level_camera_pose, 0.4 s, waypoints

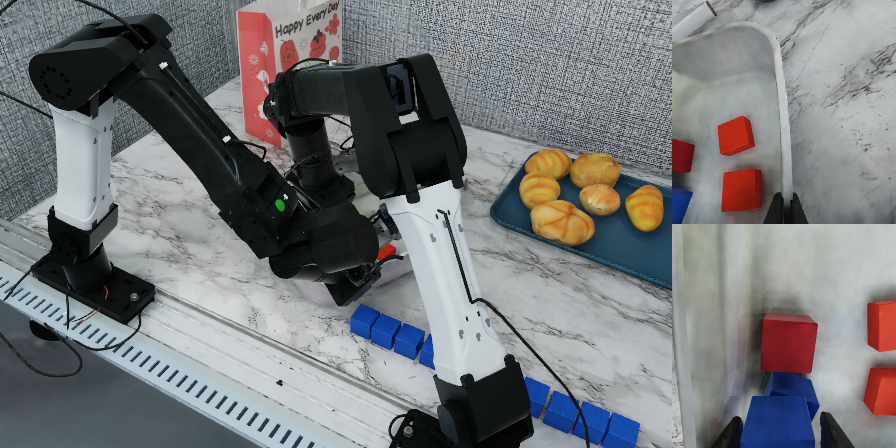R -12 602 737, 16 98 11, 60 -1 -80, 44. L 53 596 615, 58 62 53, 47 27 -84, 5. Camera 658, 0 64 77, 100 0 0
R497651434516598511560499420044 L513649404558562553547527416005

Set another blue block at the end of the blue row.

R497650434517598512560499420014 L513649404558562553547527416003
